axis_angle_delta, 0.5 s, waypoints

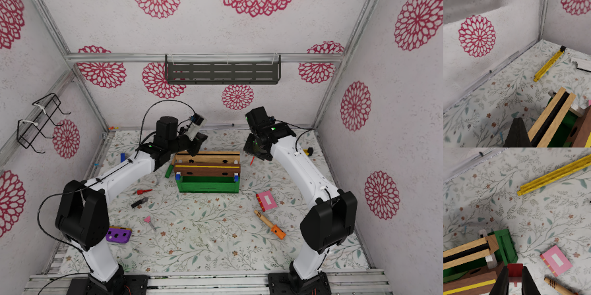R 401 -184 234, 49 -1 -87, -35 -91 -19, 15. L 462 12 246, 60 -68 -41, -76 -64 -6, 0. Camera -117 -51 881, 64 0 -77, -1 -100 -1

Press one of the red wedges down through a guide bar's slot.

right position: 2.3 3.2 6.4; rotation: -0.41 -0.85 0.34 28.4; gripper: 0.0
left position: 1.5 -0.5 -3.0; rotation: -0.08 0.49 -0.87 10.3
